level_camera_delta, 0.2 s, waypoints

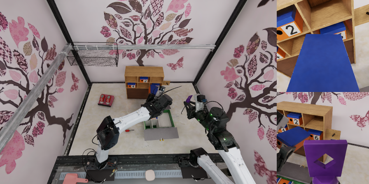R 297 553 376, -34 21 92, 94 -1 35, 20. L 120 635 491, 0 40 92, 94 31 -14, 64. Camera 890, 1 77 64, 100 -1 0

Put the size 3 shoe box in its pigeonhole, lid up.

R500500500500500500495 L536479507523489462495
